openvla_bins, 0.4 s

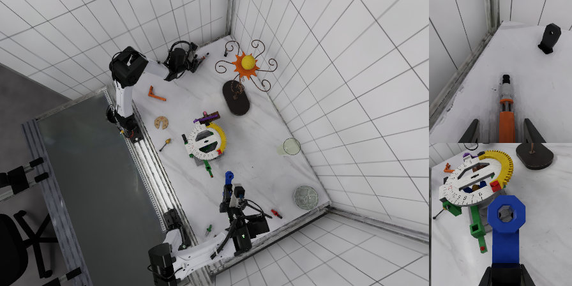R 59 190 755, -19 -71 67, 97 -1 25, 25. L -94 -493 1048, 61 -55 56, 72 68 -12, 42. Camera 976, 0 -17 -98

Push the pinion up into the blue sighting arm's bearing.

128 128 128 128 128 128 0 131 126 131 127 129 128 110
